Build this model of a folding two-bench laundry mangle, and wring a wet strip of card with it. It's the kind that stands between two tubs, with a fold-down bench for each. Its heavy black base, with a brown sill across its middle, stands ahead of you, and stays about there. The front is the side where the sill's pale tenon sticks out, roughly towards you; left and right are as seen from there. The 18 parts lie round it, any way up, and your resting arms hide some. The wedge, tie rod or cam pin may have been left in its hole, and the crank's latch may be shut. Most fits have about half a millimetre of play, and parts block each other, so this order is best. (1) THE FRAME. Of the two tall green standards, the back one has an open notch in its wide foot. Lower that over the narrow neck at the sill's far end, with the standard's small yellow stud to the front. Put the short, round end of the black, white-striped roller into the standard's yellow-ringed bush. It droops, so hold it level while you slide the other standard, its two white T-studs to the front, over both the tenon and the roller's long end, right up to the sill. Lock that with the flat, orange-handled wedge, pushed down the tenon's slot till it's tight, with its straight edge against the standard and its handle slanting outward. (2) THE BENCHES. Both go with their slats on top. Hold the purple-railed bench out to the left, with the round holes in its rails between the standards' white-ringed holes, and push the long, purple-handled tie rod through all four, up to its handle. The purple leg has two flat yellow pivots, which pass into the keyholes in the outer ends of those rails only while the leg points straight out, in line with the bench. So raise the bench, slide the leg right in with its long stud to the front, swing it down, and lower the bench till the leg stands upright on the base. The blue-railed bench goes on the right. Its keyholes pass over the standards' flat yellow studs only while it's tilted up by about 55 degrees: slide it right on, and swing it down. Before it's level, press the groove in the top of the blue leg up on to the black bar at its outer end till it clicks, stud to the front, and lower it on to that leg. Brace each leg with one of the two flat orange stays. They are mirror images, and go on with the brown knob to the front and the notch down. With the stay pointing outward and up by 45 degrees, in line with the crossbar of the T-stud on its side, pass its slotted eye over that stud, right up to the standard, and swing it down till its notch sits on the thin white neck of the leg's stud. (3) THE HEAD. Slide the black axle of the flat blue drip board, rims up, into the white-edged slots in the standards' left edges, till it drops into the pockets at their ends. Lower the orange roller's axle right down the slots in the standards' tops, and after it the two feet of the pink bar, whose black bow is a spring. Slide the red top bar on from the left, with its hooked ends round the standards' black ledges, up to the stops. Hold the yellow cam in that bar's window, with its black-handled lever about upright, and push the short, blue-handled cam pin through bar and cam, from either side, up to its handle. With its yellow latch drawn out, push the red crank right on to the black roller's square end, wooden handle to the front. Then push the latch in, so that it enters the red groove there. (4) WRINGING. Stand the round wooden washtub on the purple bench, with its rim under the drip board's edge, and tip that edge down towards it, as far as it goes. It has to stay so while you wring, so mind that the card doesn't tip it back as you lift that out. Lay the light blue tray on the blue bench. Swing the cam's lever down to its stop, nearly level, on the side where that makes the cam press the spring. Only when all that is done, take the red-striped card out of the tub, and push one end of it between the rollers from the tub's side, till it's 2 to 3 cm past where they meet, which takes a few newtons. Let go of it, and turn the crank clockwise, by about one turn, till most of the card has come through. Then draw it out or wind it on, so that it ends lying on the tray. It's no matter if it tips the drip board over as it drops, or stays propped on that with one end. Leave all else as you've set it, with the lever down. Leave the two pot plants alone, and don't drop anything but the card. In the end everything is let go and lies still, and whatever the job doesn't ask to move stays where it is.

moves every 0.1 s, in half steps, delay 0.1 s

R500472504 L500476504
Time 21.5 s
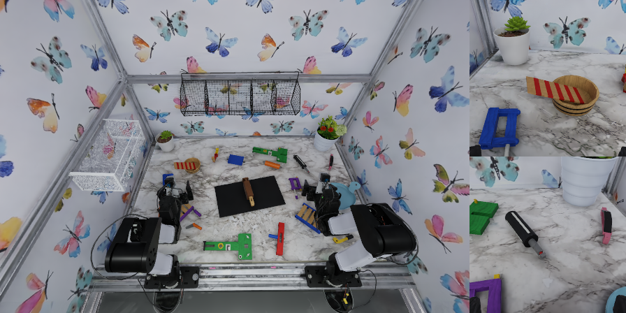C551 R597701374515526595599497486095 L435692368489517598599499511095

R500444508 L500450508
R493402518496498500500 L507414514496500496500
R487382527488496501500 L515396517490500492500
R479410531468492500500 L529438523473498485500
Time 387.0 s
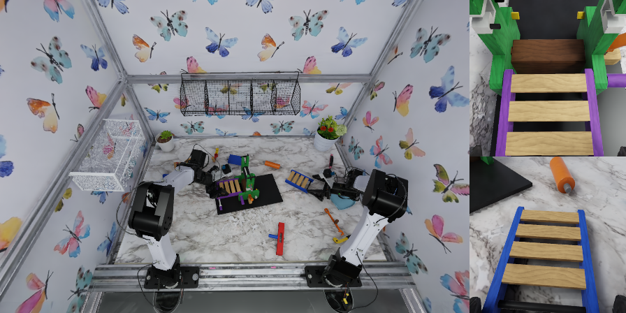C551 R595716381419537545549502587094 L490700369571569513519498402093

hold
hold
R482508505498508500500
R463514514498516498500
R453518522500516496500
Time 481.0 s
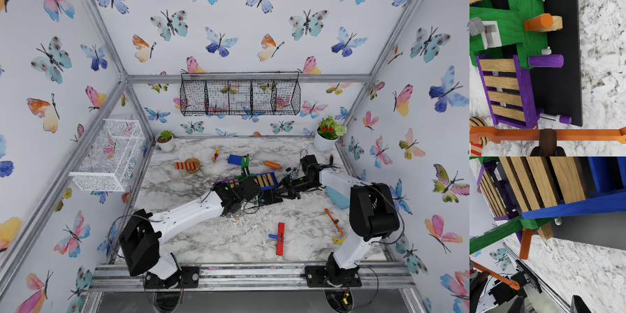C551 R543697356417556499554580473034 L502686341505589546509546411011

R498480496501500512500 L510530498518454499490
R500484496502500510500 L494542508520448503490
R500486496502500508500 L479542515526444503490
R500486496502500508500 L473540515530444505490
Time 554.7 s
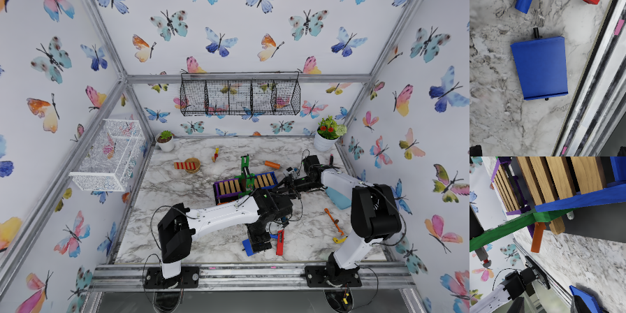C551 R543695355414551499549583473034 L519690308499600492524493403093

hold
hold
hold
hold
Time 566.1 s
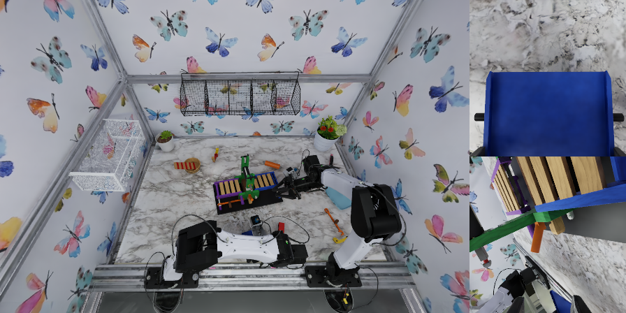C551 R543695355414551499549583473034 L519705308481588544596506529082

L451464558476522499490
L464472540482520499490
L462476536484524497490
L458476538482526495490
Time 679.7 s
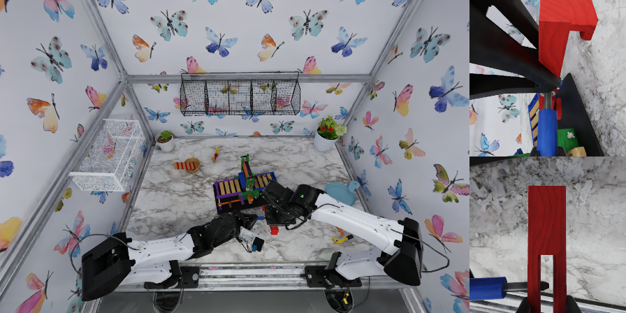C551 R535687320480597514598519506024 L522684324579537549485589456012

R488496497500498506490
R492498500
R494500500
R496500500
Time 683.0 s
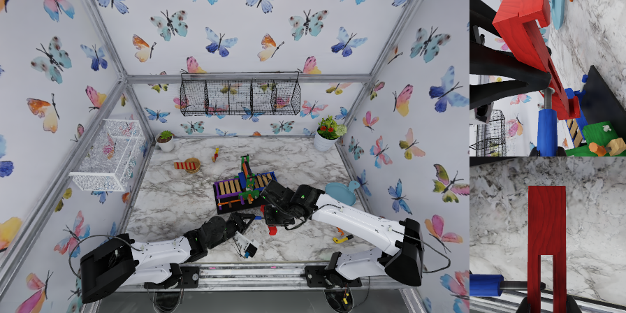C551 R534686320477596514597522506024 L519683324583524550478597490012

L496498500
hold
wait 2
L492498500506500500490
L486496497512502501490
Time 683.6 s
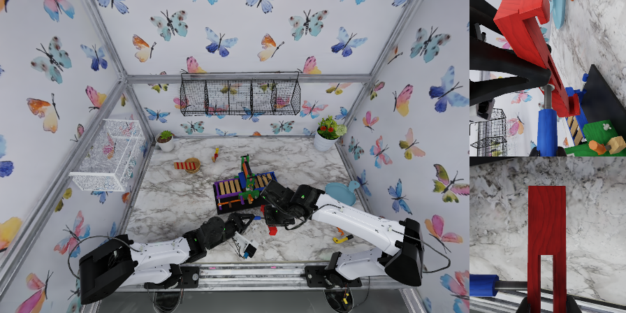C551 R534686320477596513597522506024 L518682324583524550478597490012

L482496497516502501490
L484494497516502503490
L486490497516502501490
L488480497518502499490
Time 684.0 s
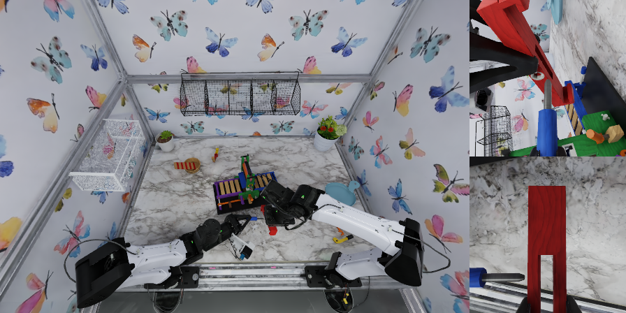C551 R534686320477596514597522506024 L515684324582523552476597496012

L490482498516502497490
L496484498512502497490
L500486500508502496490
L504484500506502496490
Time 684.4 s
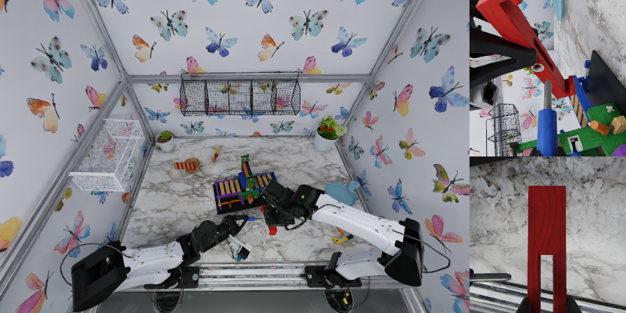C551 R534686320477596514597522506024 L513683323582520553475597502012

L504484500504502496490
L504486498504502496490
L504486498
L506488498
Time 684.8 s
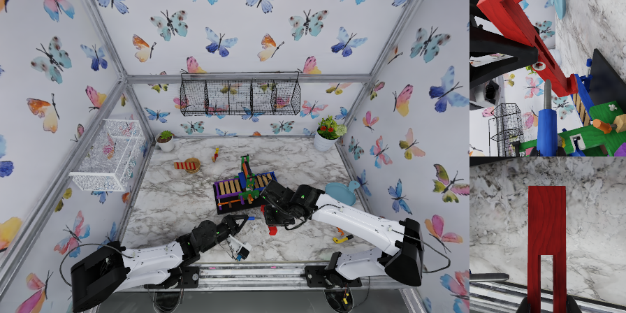C551 R534686320477596514597522506024 L513683323582519553475597504012

L504490498
L504492498
L504494498
L504494498
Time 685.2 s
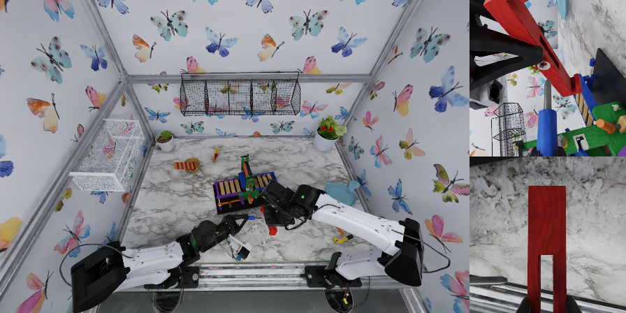C551 R534686320477596514597522506024 L513682323583518553476597504012

L504496498
L502496500
L502496500
L502496500
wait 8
L502496504486502489490
L506492506475504479490
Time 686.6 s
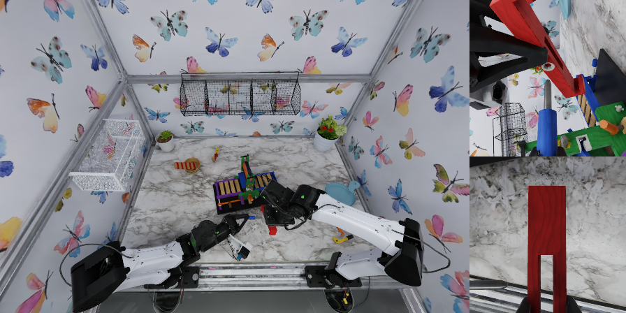C551 R534686320477596514597522506024 L513681323583517553477597504012

L503488516463502468490
L501488526458500464490
L498486532454500462490
L498482532452502460490
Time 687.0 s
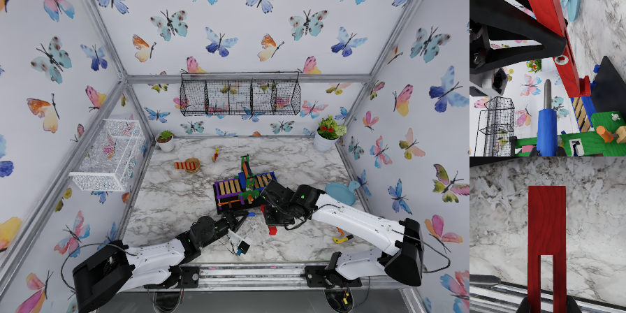C551 R534686320477596514597522506024 L513680327584515552489599489012

L496480532452504460490
L495482530452504460490
R504480496 L493486528452506460490
R508462494498500498490 L491488528452506462490
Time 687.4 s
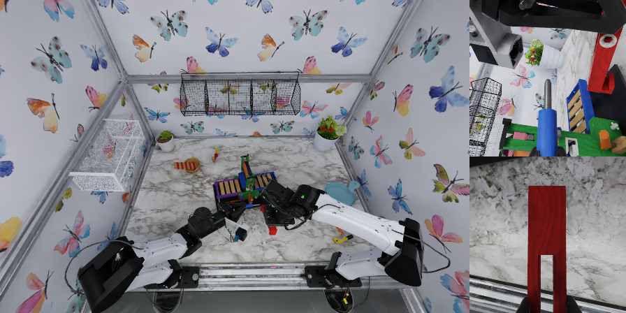C551 R534686320477596514597522506024 L511677334585510551508594468012

R506434496500500500490 L489490525454508464490
R504420496500500502490 L487488523458508466490
R506430494500500502490 L489492516463508470490
R512434491500500500490 L489494516463508472490
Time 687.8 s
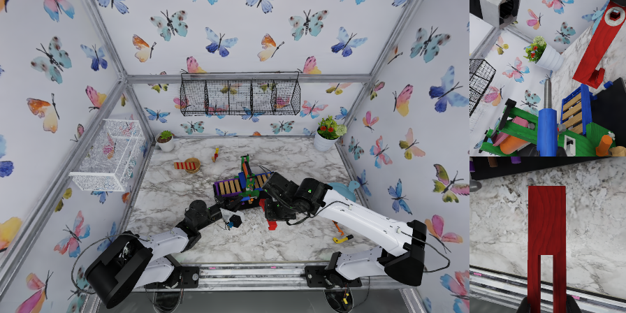C551 R532675322472595517596527507024 L508675340587506549523583449012

R517434487500500500490 L487496515463508474490
R517434489500500500490 L485496517465506476490
R512430497504498502490 L483498517465506476490
R510432504508498500490 L481502517465506476490
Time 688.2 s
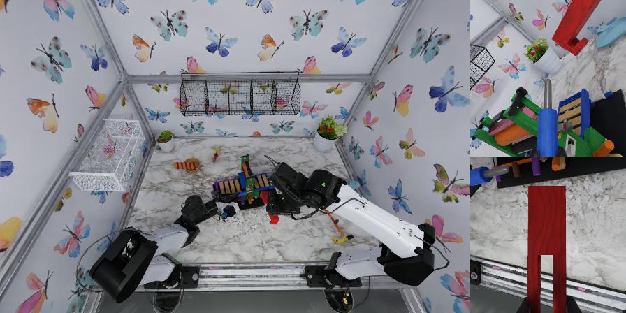C551 R531662322468593520595531508024 L505673344588502548532571437012

R510434510512498499490 L481504519465506476490
R495450530516498495490 L479502517465506478490
R482466549518498491490 L477500515465508478490
R469480563519498489490 L475500515465508476490
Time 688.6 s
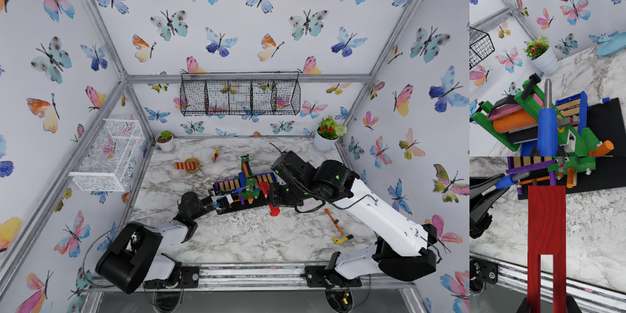C551 R529650325464590526593535510024 L501673348588500547539556427012

R463498570519498485490 L473506517461508476490
R463510572519498483490 L471508515459508478490
R469514569519498483490 L473504513463508478490
R469518573519498483490 L471504515465508480490
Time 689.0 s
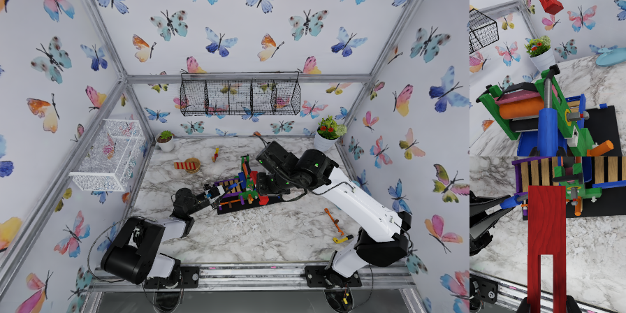C551 R521650335468590531595529514024 L496672352589498546543539419012

R466520576521498483490 L467512514463506480490
R466518576521498485490 L467512514465506482490
R466524578521498485490 L465514514465504482490
R466528578521500485490 L463514514465506482490
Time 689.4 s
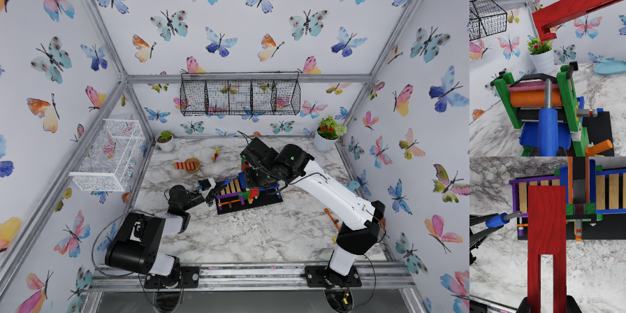C551 R515654345475590536596521517024 L490672355589496546545522414012

R470526575521500485490 L461514514465504482490
R470530577519500485490 L465514510469504485490
R470536577519500485490 L470514507471504487490
R475534573517500485490 L474514505475504489490
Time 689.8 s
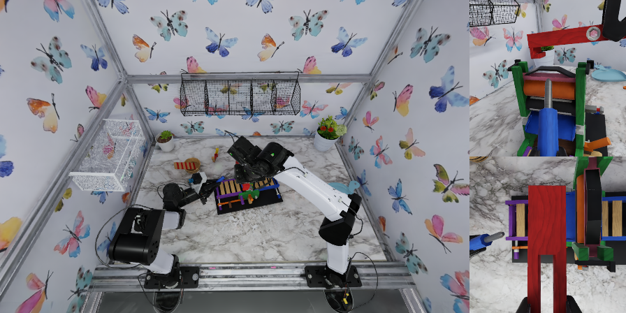C551 R508660355480589542597513519024 L484672359589495546546506412012

R479534565517500485490 L484516501480504491490
R483528555515500489490 L492516500486504495490
R490522548512500491490 L498514498490502498490
R492518544512500493490 L496512498492500500490
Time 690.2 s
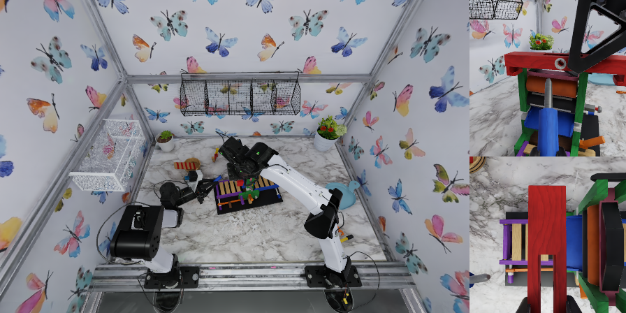C551 R504667363485588545598507520024 L482673359589495545545498411012

R494512538510500492490 L496512500492498500490
R507508528508502494490 L496512500494498500490
R515502523508502494490 L496512500494498500490
R525502519506502494490 L496512500494500500490
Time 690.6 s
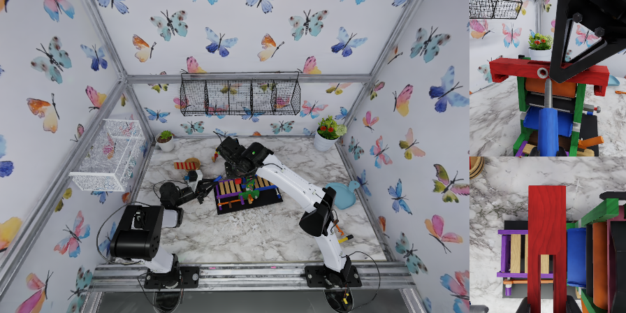C551 R502669366486587547598505520024 L482673359589495545545498411012

R529500515504502494490 L498512500
R531492511506502496490 L500512498
R530482509508500498490 L502510498
R526478507508500500490 L502508498
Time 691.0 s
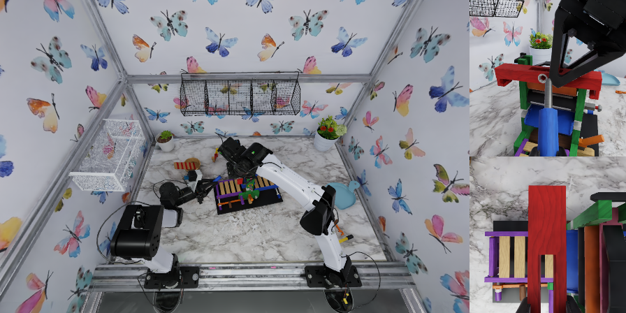C551 R505673368489588546598502519024 L481673359589495545545496411012

R518470507508500502490 L500506498
R514472507508500502490 L500504498
R512476505508500500490 L500502498
R512476505508500500490 L500502498
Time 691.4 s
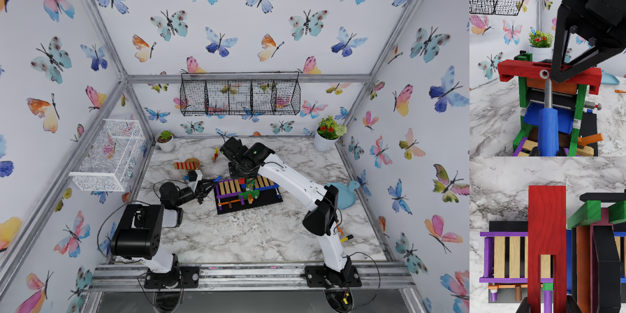C551 R506673368489588546598502519024 L481674359589496545545496411012

R512476503508500500490
R512478503506500500490
R510486502
R506496504
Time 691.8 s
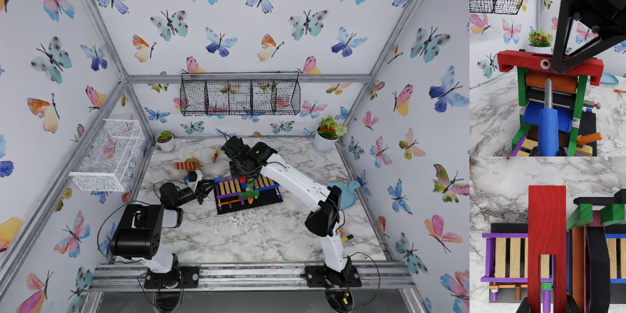C551 R507670368488587549598502520024 L481674359589496545545495411012

R502504502
R500506500
R500506500
R498506500
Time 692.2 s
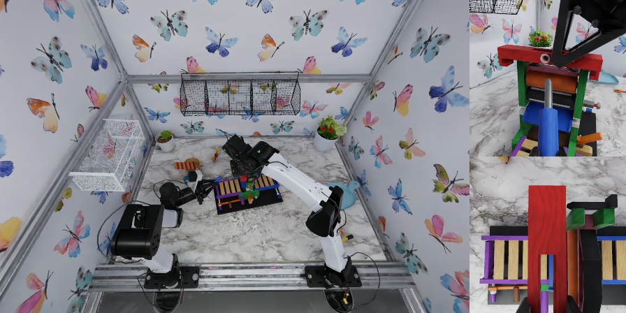C551 R507669369488586550598502520024 L481674359589496545545495411012

R498506500
R498506500
R498506500
R498506500
R498506500
R498504500
R498504500
R498504500
R498504500
R498504500
R498504500
R498504500
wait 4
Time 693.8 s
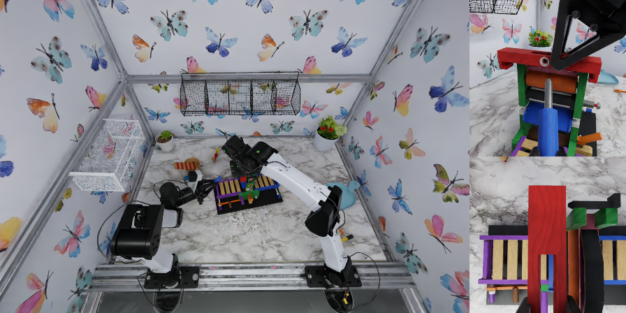C551 R507670369489586549598501520024 L481674359589496545545495411012

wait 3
R502500500
R506502500
R504502500
R504502500
R504500500
R504500500
R504500500
R504498502
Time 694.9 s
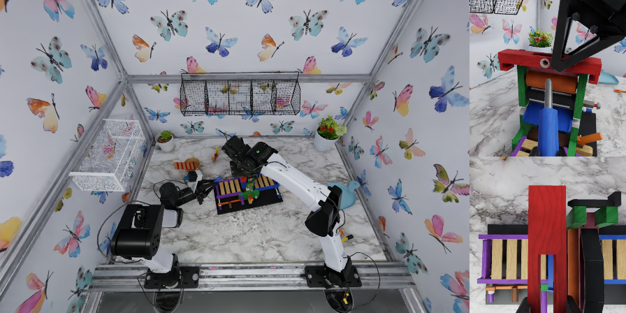C551 R508670369489587549598501520024 L481674359589496545545495411012

R502492502
R500488500
R500488498
R500490498
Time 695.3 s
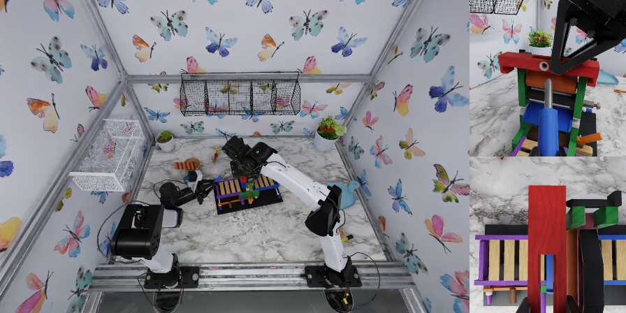C551 R508671369490587549598501519024 L481674359589496545545495411012

R500490498
R500492498
hold
hold
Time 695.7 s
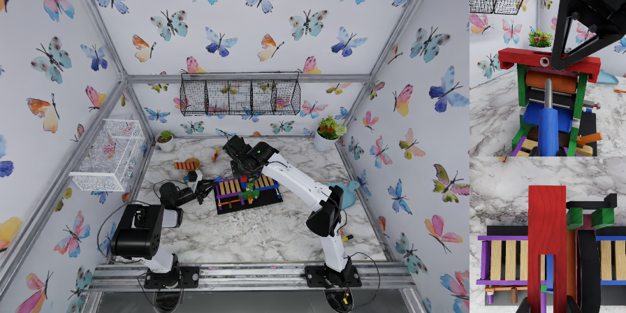C551 R508670369489586549598501520024 L481674359589496545545495411012

hold
R506500500
R512498503
R512498503
R514498505
R516500505
